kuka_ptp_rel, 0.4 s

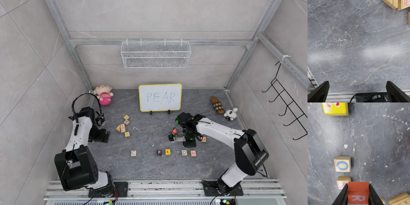R joints 37 95 64 -60 0 -51, 223 -136 61, -2 -1 -100, 100 -4 -2, 29. L joints 16 82 63 -71 -1 21, 228 374 107, -1 0 -100, -9 -100 0, 93. Camera -124 72 884, 63 -1 -77, -1 -100 1

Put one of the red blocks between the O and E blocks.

R: PTP_REL {A1 8.50, A2 3.53, A3 1.11, A4 2.20, A5 0.08, A6 5.80}
R: GRIP(0.0)
L: GRIP(93.4)
